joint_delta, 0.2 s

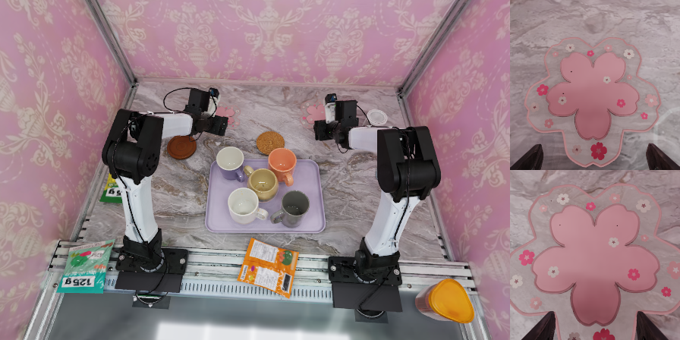R joints 10 112 62 6 -4 -3, 486 -219 57, 69 16 -70, 22 -97 -1, 63. L joints -13 118 71 -2 2 2, 497 182 45, 63 -18 -75, -28 -96 -1, 83. Camera -151 -1 841, 49 3 -87, 5 -100 0

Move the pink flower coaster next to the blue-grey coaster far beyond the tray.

R526564583452522514498 L500500500500500500499
